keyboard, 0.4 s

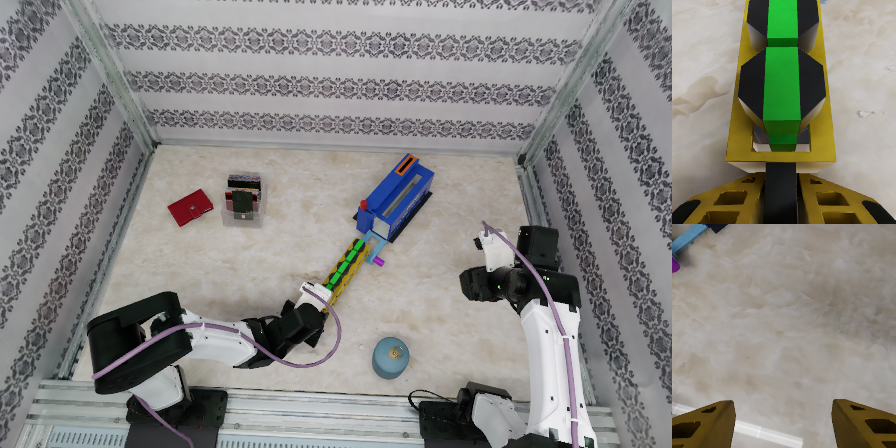R 302 772 355, -11 87 48, 97 0 22, 46. L -36 923 346, 41 64 65, 84 2 -55, 12. Camera 954, 1 85 53, 100 -1 0

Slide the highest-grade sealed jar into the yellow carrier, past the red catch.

L> d12 f4 w10 x12
